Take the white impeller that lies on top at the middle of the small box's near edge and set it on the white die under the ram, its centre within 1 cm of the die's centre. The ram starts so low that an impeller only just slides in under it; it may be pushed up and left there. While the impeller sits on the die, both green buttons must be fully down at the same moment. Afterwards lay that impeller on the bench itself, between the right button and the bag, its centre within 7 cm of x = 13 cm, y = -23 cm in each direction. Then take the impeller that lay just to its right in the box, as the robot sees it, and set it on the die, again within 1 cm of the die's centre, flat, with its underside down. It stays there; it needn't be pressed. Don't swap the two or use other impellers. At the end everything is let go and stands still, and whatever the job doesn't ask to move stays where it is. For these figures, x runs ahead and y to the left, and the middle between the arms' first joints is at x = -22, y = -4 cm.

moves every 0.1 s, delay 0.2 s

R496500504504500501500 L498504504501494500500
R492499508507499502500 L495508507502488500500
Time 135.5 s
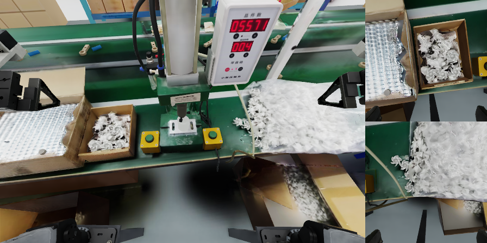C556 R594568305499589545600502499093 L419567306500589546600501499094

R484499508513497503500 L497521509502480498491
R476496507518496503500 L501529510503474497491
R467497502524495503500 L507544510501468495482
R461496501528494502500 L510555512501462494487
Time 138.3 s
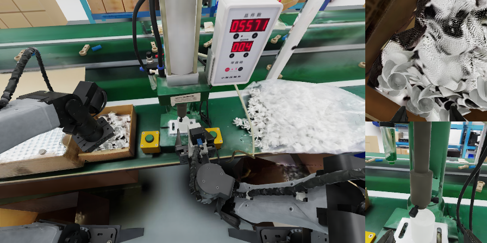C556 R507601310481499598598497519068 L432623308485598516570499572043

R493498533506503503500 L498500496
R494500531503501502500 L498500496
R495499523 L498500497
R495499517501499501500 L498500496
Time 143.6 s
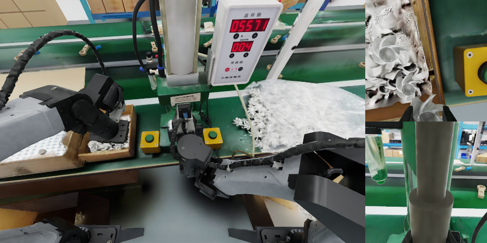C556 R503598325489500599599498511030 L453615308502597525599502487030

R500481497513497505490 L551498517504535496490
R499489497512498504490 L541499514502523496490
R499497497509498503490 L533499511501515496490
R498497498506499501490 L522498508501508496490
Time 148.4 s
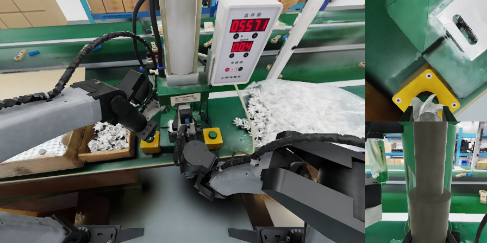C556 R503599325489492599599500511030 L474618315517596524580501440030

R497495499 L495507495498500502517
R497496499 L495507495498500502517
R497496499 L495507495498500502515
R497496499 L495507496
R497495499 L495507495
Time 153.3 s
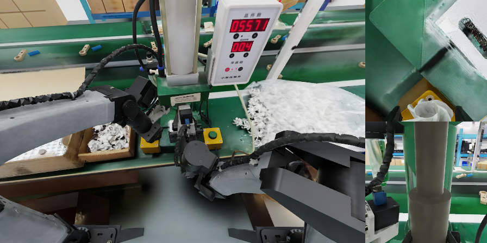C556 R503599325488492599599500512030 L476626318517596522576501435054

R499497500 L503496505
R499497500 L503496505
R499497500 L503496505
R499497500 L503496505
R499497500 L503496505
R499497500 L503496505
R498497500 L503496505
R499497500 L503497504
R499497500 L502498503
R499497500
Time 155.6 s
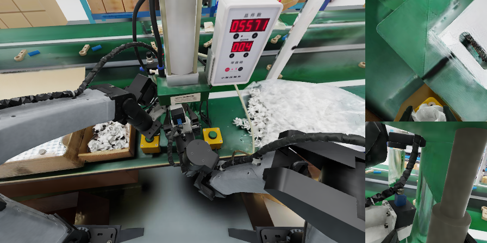C556 R499595325480487597597487518061 L477625320519595524577501436030

R514515502493507513500 L499500498
R516517502492508513500 L497502495
R517520501491509513500 L496504492497500501490
R519523496490509513500 L496500496499498500490
R520526490488509512500 L496496499502497500490
R522533478484509511500 L497488502507494497490
R524540469481509509500 L496480503512491495490
R528554463475507505500 L495468505521483490490
R534565463470507501500 L495459508529477486490
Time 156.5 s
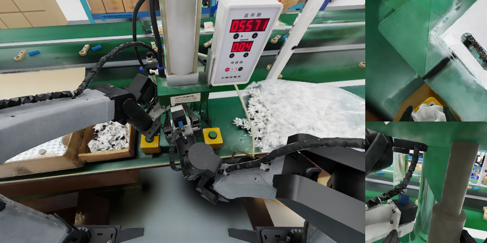C556 R499593320477488596597488522061 L477625320519595525579500438030

R546569470466508498487 L495456508537470482490
R554569475464509496487 L497456508542465479490
R562570479461509493482 L501459505545464479490
R565572479459509491489 L503459504547463479490
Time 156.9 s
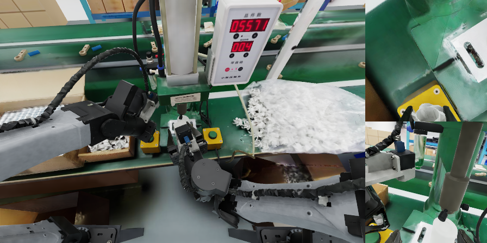C556 R501598307465505594593489535053 L475617319521583551590504456030

R567569485457509489483 L511459501547465481490
R566566489456510488488 L514457497546467482490
R565566497455510485475 L522453497544471484490
R562565502454510482481 L526454496541474486490
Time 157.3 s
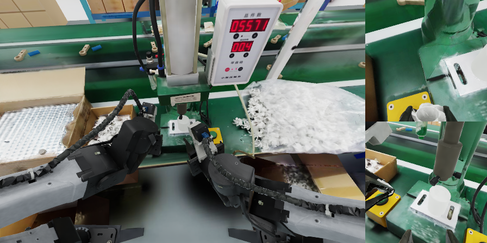C556 R510602302456531584587493548031 L480612315514555582598504481030

R556558514458514484482 L525463496535479489490
R551553519461516485492 L524466496531483489490
R543550519468519486500 L521470501526489490490
R539548518473521488500 L519475503522493492490
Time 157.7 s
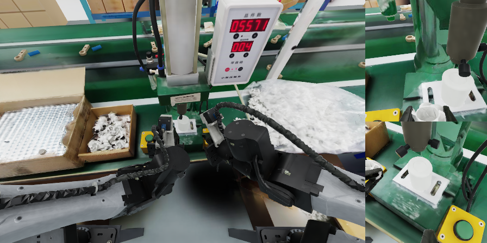C556 R520607307456558569583498555000 L493607313503523597600503496030

R535543510479522490500 L516482505518497494490
R534538507483524491500 L517487505514500496490
R534536503486525492500 L513490503510501498490
R535534502488527493500 L509493501508501499490
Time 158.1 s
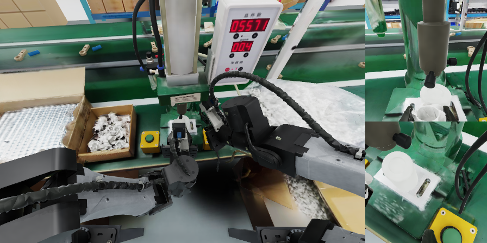C556 R523611314459569559582500557000 L501606315500505600600501500030

R536534501489527493500 L502496499504500500490
R536534501489527493500 L497502497501499501490
R535534501489527493500 L496500497
R535534501489527493500 L496500497
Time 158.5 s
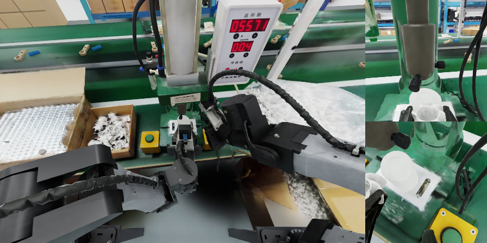C556 R522611314459570558582500557000 L504606316500499600600501500030

R535534501488526493500 L496500497
R535534501488526493500 L496500496
R535534501489526493500 L496500497
R535534501489527493500 L496500497
R536534501489527493500 L496500497
R535534501488527493500 L496500497
R535534501488526493500 L496500497
R535534501489526493500 L496500497
R535534501489526493500 L497500497
R535534501489527493500 L498499497
R535534501488527493500 L499498498
R535534501488527493500 L500497499
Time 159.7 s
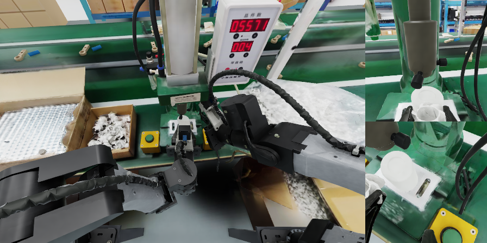C556 R522611314459570558582500557000 L504607316500499600600502500030

R535534501489526493500 L499497499
R535534501489526493500 L500498499
R535534501488526493500 L500498499
R535534501488526494500 L500497500
R535534501489527493500 L500497500
R535534501489527493500 L500498500
R535534501489527493500 L500497500
R535534501489526493500 L500498500
R500500500500500500500 L500500500
hold
R504502502499504500500
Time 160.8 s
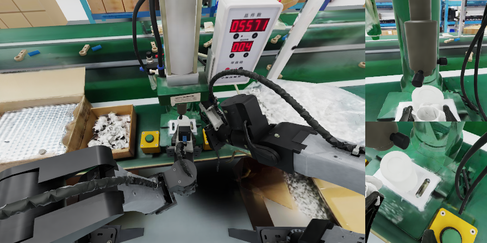C556 R522611314458570558581500559000 L503607316499499600600502501030

R509504505498511500500
R509504505497514501500
R509504505497514501500
R509503506497515501500
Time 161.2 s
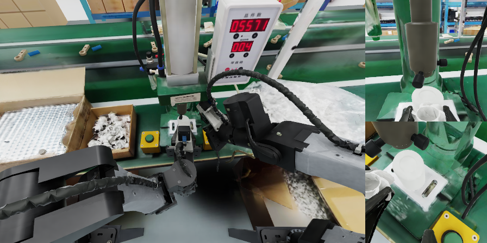C556 R521610314453569555575498566000 L503606316499499600600501501030

R512506503497516501500
R515509501496518500500
R519512497495520500500
R523514495494522499500
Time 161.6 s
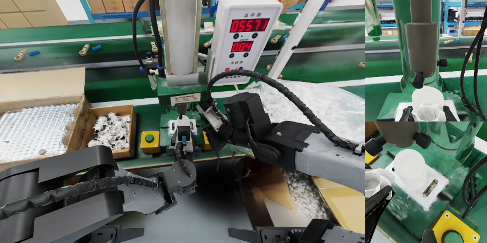C556 R521611313453570554574498567000 L503606316499499600600501501030

R531520495491531498500
R540528498489540497500
R544531506487547497500 L502501501
R547532513487551496500 L504501502499501501490
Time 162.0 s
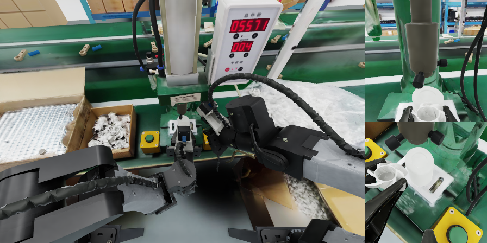C556 R521609310452569555574498567000 L503606316499499600600501501030

R547535517486549495500 L505501504
R544538519486546494500 L506501506499502500490
R537536516488536494500 L506500511
R531532514491529495500 L508500516500503499490
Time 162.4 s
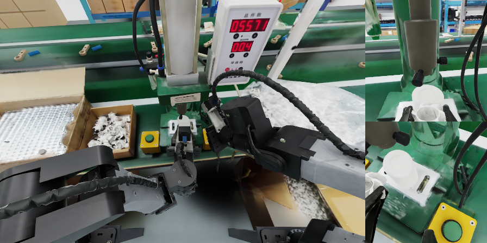C556 R523610313461570560585502552000 L503607316500499600600502500030

R534531507491527494500 L506500523
R537531504491528493500 L506500527
R537530503491528493500 L505499526
R536530503491528493500 L505499530500501499490
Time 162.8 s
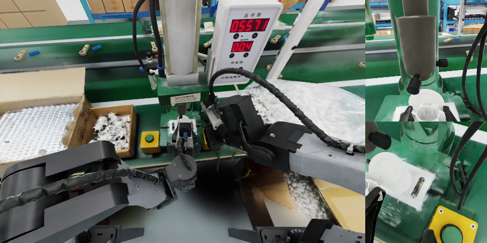C556 R523612315464572560587503548000 L504608319500500600600503500030

R536530502491527493500 L505498531
R536530502491527493500 L504498533
R536530503491527493500 L503498532500501499490
R536530503491527493500 L501498531
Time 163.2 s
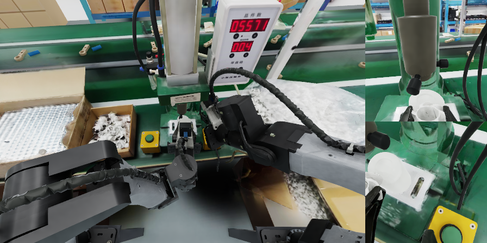C556 R523612315464572560588503548000 L504608319499499600600502501030

R536530503491528493500 L501498531
R536530502491528494500 L501499531
R536530502491527493500 L501499531
R536530503491527493500 L501498531
R536530502491527493500 L501499531
R536530502491527493500 L501499531
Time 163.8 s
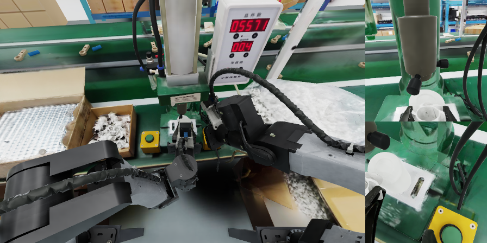C556 R523612315464572560588503548000 L504608319499499600600502501030

R536530502491528493500 L501499531
R536530503491528493500 L501499531
R536530503491527493500 L501499531
R536530503491528493500 L501499531
R536530502491527493500 L501499531
R536530503491527493500 L501499531
R536530502491527493500 L501499531
R536530503491528493500 L501499531
R536530502491528493500 L501499531
R500500500500500500500 L500500500500500500490
hold
R504502501499504500500 L503498504
R513508505497513499500 L503498504
R515508506496516499500 L503498504
